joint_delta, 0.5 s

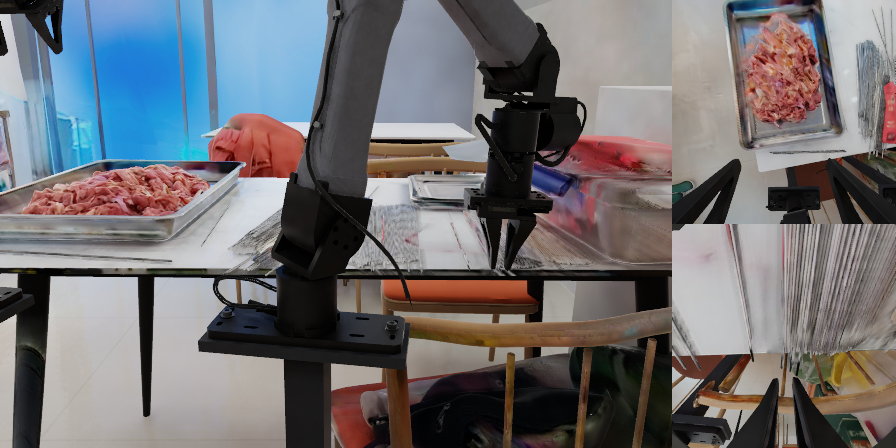R joints -46 103 65 -55 1 -52, 210 -444 24, -3 3 -100, 10 -99 -3, 17. L joints 12 77 100 -85 7 11, 278 268 305, 47 -2 -88, -2 -100 1, 92. Camera -524 -353 262, 95 17 -26, 18 -98 0

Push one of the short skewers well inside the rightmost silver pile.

R501479499495504501501
